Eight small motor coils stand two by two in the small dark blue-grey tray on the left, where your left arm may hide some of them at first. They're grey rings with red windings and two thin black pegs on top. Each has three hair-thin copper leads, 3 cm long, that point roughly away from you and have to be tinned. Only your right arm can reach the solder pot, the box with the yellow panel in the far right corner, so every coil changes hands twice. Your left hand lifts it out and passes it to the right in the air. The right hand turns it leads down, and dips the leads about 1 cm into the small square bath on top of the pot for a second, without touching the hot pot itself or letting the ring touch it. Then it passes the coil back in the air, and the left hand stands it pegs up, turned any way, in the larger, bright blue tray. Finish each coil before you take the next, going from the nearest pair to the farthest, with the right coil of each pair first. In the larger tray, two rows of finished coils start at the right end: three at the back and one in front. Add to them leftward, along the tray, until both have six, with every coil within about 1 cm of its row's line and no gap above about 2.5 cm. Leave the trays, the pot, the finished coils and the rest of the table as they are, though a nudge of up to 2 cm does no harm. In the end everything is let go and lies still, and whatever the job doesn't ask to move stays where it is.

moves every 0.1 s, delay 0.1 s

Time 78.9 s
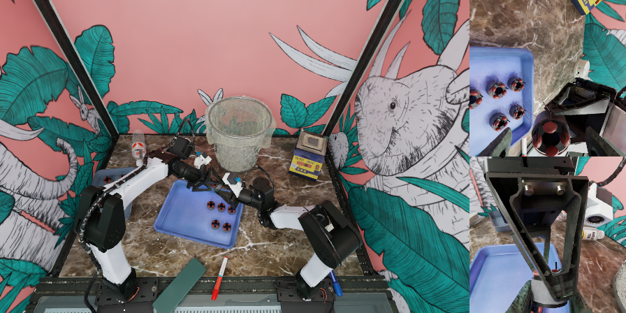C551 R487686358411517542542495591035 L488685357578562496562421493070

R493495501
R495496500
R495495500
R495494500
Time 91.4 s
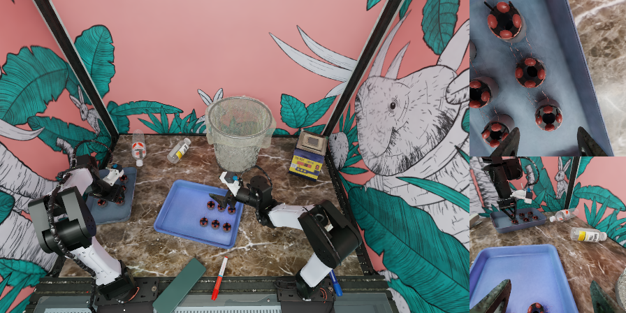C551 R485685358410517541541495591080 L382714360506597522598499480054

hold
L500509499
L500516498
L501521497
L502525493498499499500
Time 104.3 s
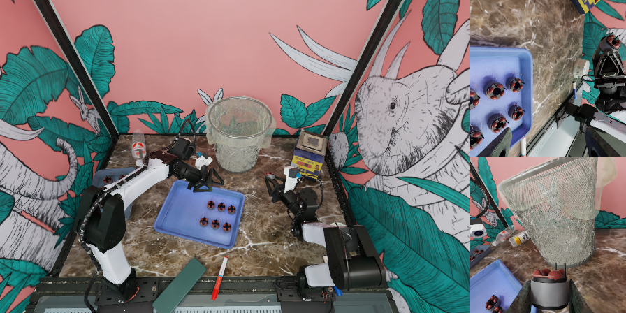C551 R540683371447507584580537547035 L489685357579561495561421492070

R539482522494517511490
R537485521494516510490
R539486523493517511490
R539486524493518511490
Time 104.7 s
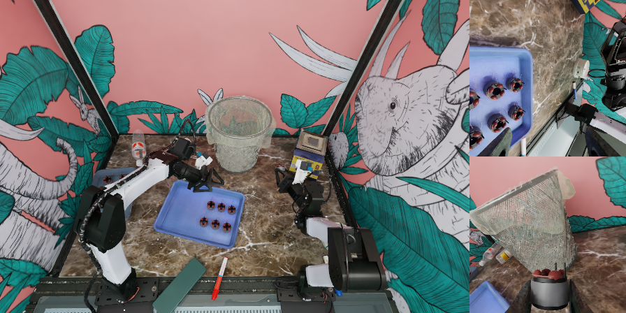C551 R550680378460508591582547532035 L489685357579561495561421492070

R537487522494516511490
R539490524493517511490
R540495526492518512490
R536497525492517511490
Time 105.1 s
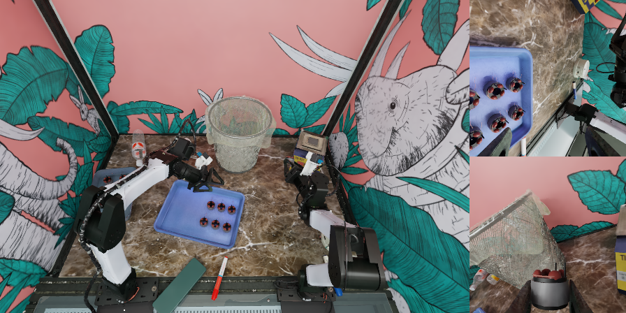C551 R560675385473510596581555517035 L489685357579561495561421492070

R537496526492518511490
R539495527492519511490
R538495526493517510490
R539497527492518510490
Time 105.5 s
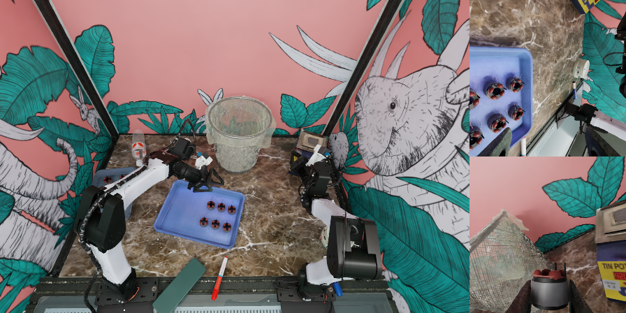C551 R568674394487515598577564501035 L489685357579561495561421492070

R539499528492519511490
R535499525492518510490
R536500526492518510490
R538501527492519511490
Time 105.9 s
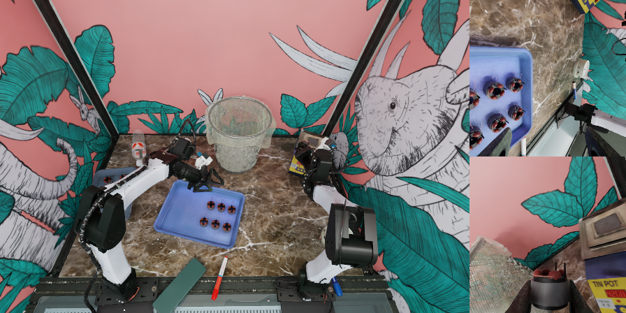C551 R577673404500521598570570485035 L489685357579561495561421492070

R536501526493518510490
R535504527492519510490
R535506528492520511490
R532505526493518510490
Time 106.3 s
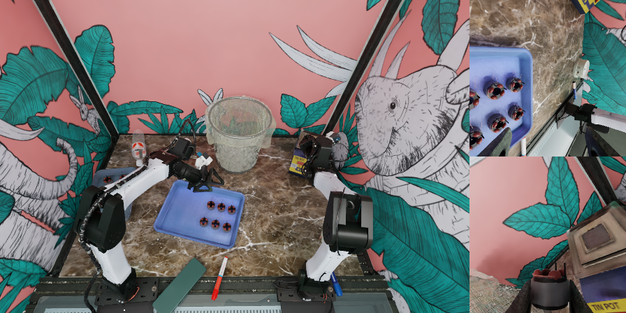C551 R584673413511527596561574472035 L489685357579561495561421492070

R532509526492519510490
R532512526491520511490
R530511524492519510490
R527518522492519510490
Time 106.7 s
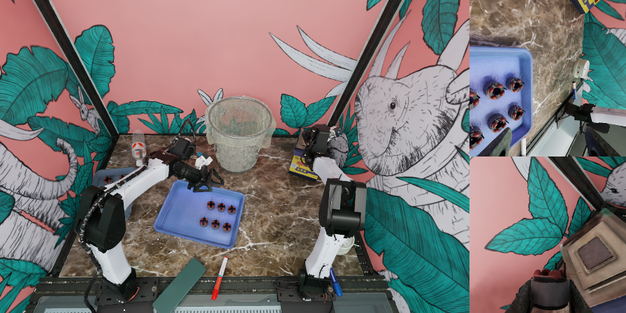C551 R592675426524536590547577457035 L489685357579561495561421492070

R524522519491519509490
R523523518492518509490
R519518509493514506490
R513518499495510504490
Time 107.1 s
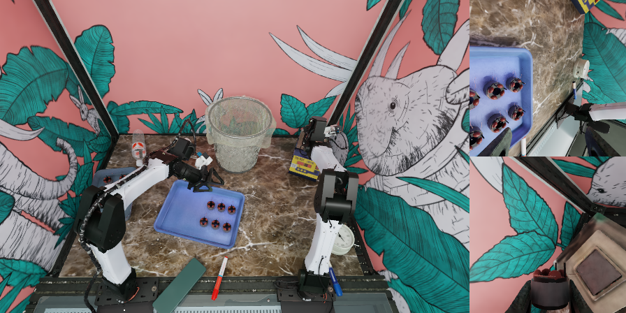C551 R597681435534544583533577446035 L489685357579561495561421492070

R509516495497507502490
R508514496499505500490
R507516496499504500490
R506517496499503499490
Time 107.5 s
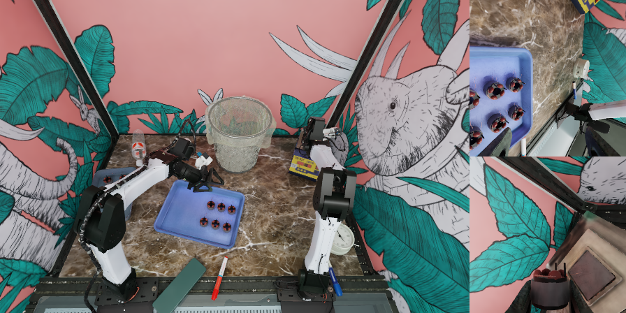C551 R599685435536547580528577442035 L489685357579561495561421492070

R506516497499503499490
R506514498500503499490
R506512498500503499490
R506512498500503499490
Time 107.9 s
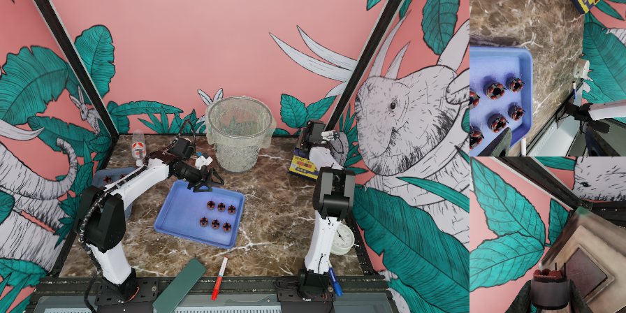C551 R599689434536548580528576441035 L489685357579561495561421492070

R506510498500503499490
R506508497500503499490
R506506497500503499490
R506504497500503499490
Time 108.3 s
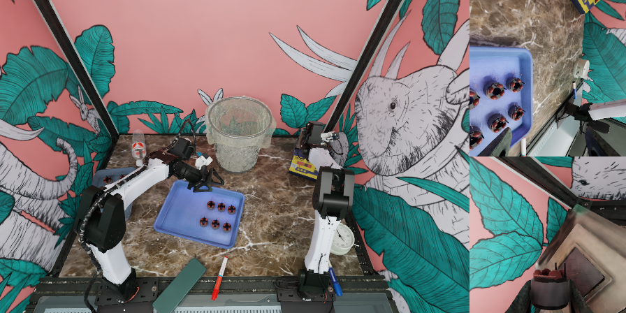C551 R599690434536548580528576441035 L489685357579561495561421492070

R506503497500503499490
R506504497500503499490
R505504497
R504502498
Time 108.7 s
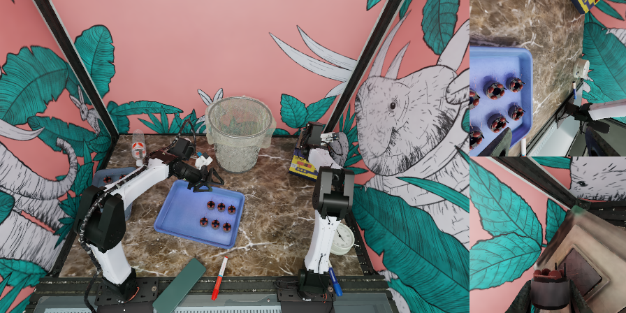C551 R599691434537548579528576441035 L489685357579561495561421492070

R503500499
R502499500
hold
hold
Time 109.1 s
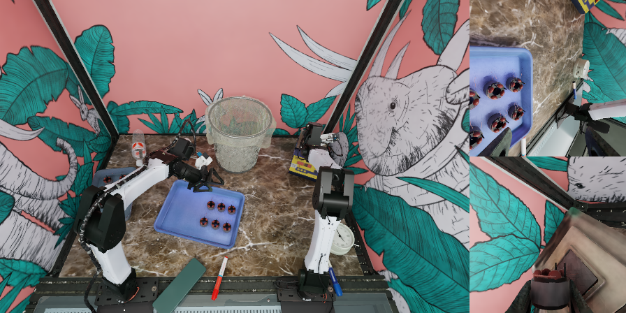C551 R600691434539548579527576441035 L489685357579561495561421492070

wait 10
R500482500
R500464500
R493454486503493496490
R487449472507487492490
R479456458508482489490
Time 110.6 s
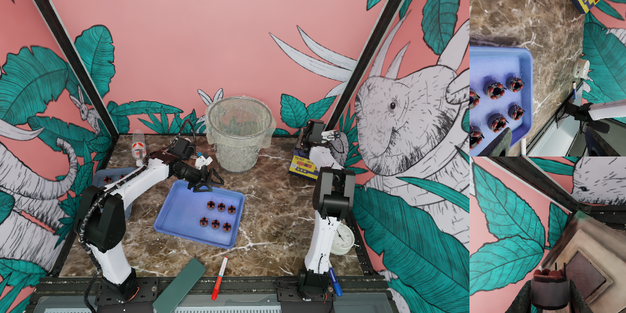C551 R599688433538548579529575441035 L489685357579561495561421492070

R476452459511479487490
R479451472514481488490
R477455474515481488490
R474461472515480488490
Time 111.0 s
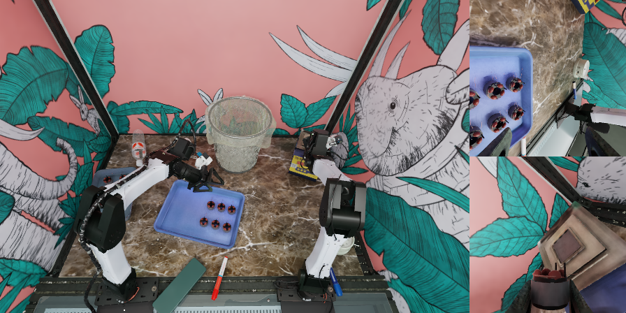C551 R594683420529545585542574447035 L489685357579561495561421492070

R475467472513482489490
R473467472514481488490
R470466472515480487490
R472469473514482488490
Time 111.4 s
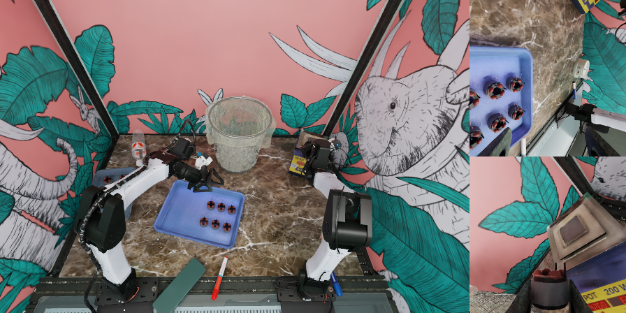C551 R587681409517536592556573461035 L489685357579561495561421492070

R469471473514481488490
R466472472515480487490
R468475473514481488490
R465477472514481488490
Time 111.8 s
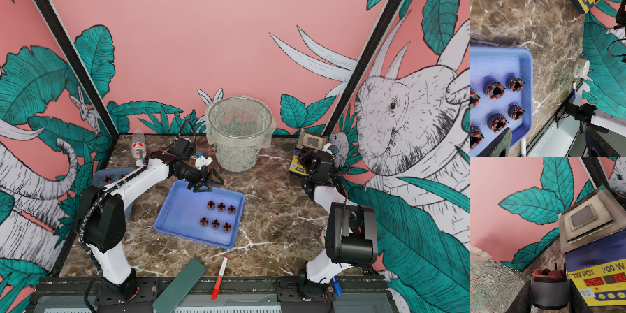C551 R581680401507530595566570474035 L489685357579561495561421492070

R461478473515479487490
R462480474514480488490
R459482474515480488490
R458482473515479488490
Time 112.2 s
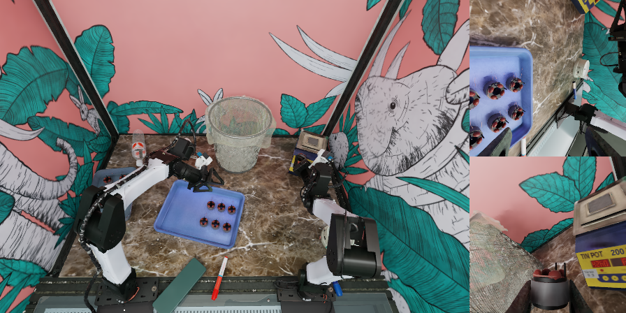C551 R572681392492523597576565491035 L489685357579561495561421492070

R460483474514481489490
R459484473514480488490
R457485473515479488490
R460487474514481489490
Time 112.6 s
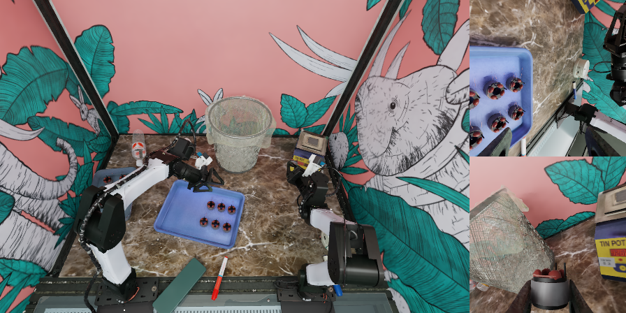C551 R562682384478517596581558508035 L489685357579561495561421492070

R459490474514480489490
R458490473515480488490
R461489475514481489490
R458491474514481489490
